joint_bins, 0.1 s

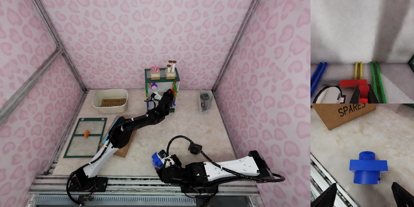R joints 93 42 24 -37 36 39, 87 -104 96, 55 49 -67, 67 -74 0, 87. L joints -49 149 123 26 -35 -89, 541 -161 198, 97 -23 -1, 0 -1 100, 13. Camera -145 -62 880, 64 0 -77, 1 -100 0

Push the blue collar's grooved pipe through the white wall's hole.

127 129 126 132 128 128 242 128 128 128 128 128 128 0
